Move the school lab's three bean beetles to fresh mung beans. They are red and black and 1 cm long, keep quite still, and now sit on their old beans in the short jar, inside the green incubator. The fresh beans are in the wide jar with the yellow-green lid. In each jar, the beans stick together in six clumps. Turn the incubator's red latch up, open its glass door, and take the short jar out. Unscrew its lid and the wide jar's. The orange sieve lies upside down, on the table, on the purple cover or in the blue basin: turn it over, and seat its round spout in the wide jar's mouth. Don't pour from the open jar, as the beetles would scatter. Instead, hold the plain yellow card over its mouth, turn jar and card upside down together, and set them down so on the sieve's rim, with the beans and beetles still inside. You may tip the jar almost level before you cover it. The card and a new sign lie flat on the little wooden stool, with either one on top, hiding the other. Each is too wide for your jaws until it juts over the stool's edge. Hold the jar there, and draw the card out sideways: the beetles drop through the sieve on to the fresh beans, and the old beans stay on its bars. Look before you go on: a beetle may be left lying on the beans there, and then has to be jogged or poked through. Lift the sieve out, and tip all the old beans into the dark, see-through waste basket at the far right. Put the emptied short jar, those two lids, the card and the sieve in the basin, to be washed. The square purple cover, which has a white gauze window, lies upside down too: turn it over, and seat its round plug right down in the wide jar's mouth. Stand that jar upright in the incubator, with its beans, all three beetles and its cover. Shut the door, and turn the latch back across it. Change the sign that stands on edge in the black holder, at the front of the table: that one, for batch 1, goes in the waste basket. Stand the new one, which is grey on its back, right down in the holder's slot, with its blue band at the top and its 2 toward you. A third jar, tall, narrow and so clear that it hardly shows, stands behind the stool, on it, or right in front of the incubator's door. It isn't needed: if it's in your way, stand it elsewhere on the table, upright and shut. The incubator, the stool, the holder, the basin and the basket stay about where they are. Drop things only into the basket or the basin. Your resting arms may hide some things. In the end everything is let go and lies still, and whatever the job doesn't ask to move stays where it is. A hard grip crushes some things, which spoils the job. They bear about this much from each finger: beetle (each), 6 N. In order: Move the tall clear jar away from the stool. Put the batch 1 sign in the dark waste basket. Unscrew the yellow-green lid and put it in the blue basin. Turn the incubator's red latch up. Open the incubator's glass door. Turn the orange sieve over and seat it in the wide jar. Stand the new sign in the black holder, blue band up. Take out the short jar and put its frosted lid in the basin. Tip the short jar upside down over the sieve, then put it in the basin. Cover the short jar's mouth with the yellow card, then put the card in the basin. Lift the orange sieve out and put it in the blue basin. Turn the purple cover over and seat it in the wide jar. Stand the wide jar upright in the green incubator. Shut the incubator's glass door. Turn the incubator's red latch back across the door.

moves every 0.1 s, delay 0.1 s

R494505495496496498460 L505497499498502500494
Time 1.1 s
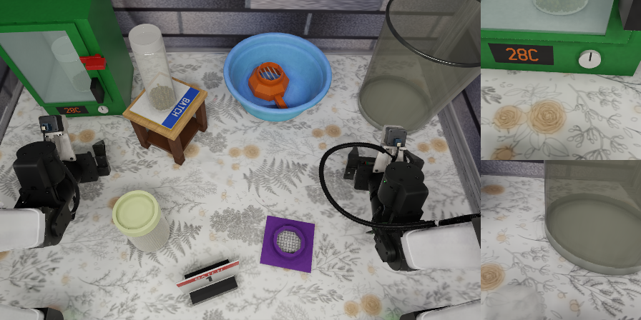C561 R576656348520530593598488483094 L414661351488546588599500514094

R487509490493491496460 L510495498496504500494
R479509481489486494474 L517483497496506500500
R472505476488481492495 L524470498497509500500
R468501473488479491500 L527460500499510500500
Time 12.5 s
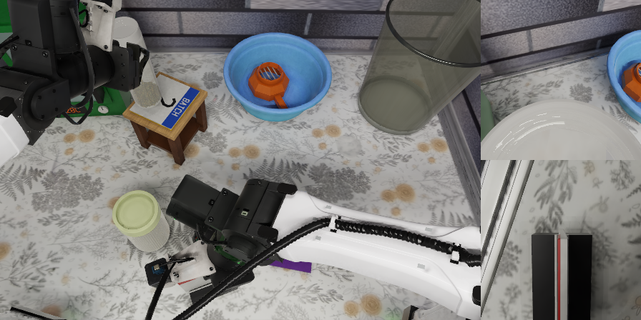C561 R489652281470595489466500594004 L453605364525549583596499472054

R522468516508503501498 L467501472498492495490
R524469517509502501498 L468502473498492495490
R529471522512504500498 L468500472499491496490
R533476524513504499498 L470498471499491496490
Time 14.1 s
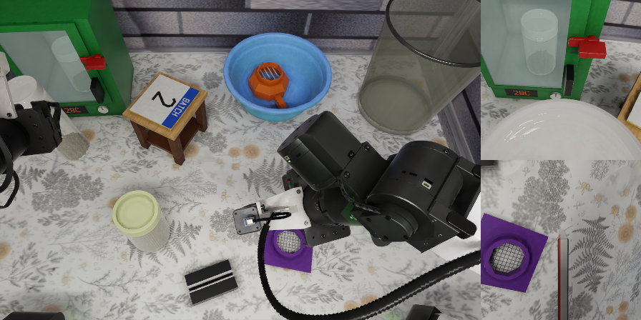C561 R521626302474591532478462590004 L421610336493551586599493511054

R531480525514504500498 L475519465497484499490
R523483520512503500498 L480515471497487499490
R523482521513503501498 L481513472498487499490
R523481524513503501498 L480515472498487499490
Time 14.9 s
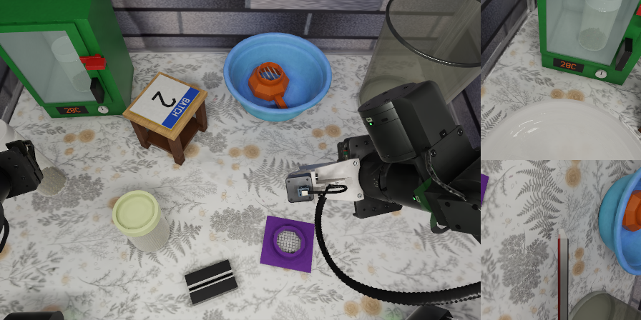C561 R539616313479582553485444581004 L411617321475552582594494532054

R525473533516506501498 L476519473497488500490
R519475528514504502498 L481515478498491500490
R518471531515505502498 L481513482498493500490
R518467534516506503498 L479513484499494500490
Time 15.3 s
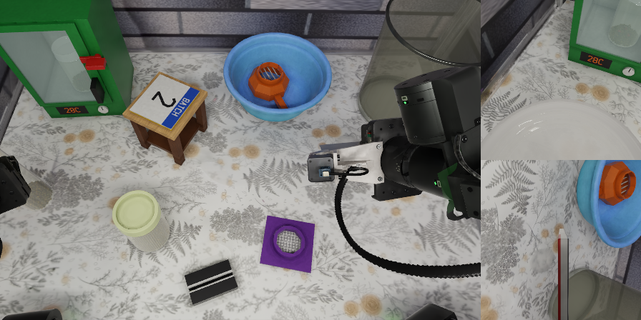C561 R547612319484578561489438577004 L404620315467552579590494542054

R522462539518508503498 L477514484499494500490
R516466534516506503498 L486511490
R515468536516506502498 L486509490501498501490
R517468537516507502498 L483508487501496501490
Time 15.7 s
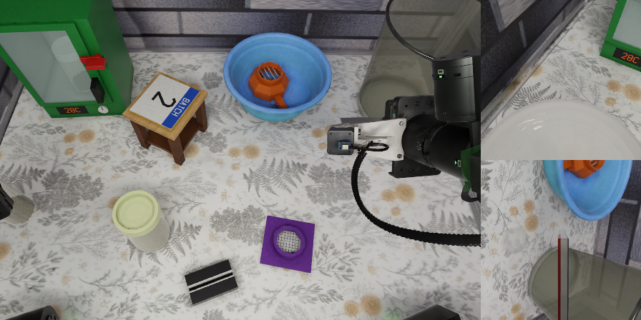C561 R555606327490571569495430571004 L396624310459553574586495551054

R523464542518509502498 L476510482501493502490
R518466536516507503498 L483507487501496502490
R518464536517507502498 L486507487502497502490
R519462538518508502498 L485509485501496502490
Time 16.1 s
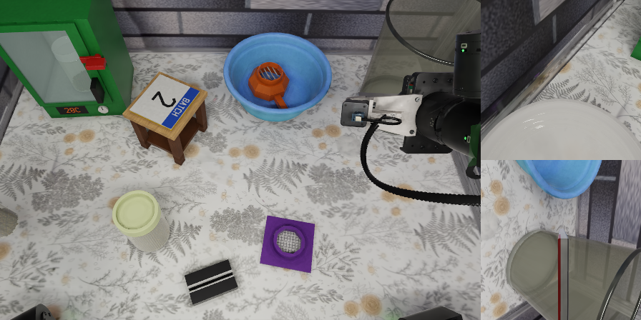C561 R561602335496566575500425566004 L388628305451553569581497559054

R524459542519510502498 L480511480501493502490
R520463536517508502498 L485508485501495502490
R521464537517508501498 L487507485502496502490
R523465539517508501498 L487507483502495503490
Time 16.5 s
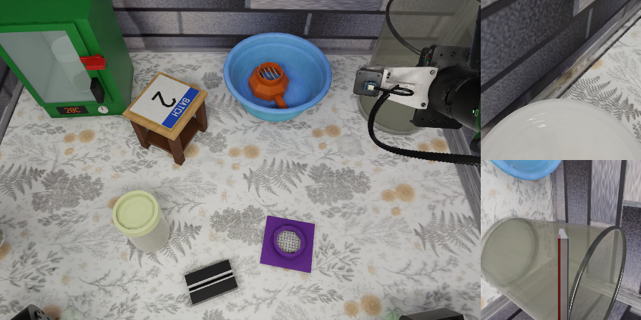C561 R567597344502559581506419559004 L381632298444553564574498567054

R528464544517510501498 L483509477502493503490
R523467537516508501498 L488507483501496503490
R523471538515508501498 L490507484501496503490
R524474540514507500498 L491507484502496504490
